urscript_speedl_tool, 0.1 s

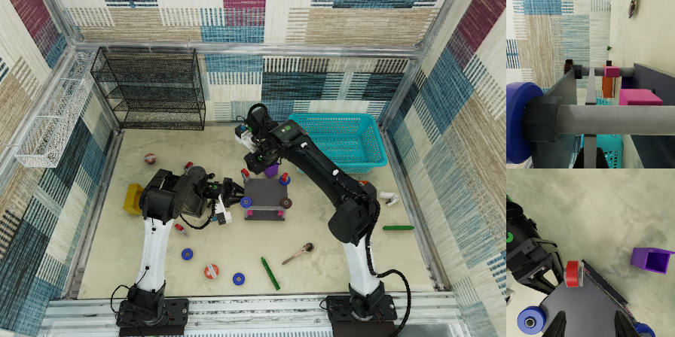R 17 777 559, -27 91 30, 73 -1 68, 39. L -3 901 514, 99 0 -16, 0 100 1, 6. Camera 982, 1 82 57, 100 -1 0

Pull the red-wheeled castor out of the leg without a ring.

speedl(in_tool([-0.012, -0.025, 0.036, -0.01, 0.02, -0.05]), a=5) # right
rq_move(145) # right
speedl(in_tool([0.000, 0.000, 0.000, 0.00, 0.00, 0.00]), a=5) # left
rq_move(255) # left
